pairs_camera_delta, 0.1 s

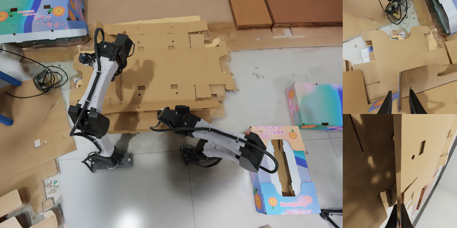R 60 -27 946, 13 -48 87, -1 -88 -48, 3. L -306 -187 854, -62 2 78, 16 -98 15, 22. Camera 1017, 3 -36 -93

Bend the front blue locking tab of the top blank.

R: grip=-3 | L: position x=+1 y=+2 z=+0 rotation rx=+0.0 ry=+0.2 rz=+0.3 grip=+1
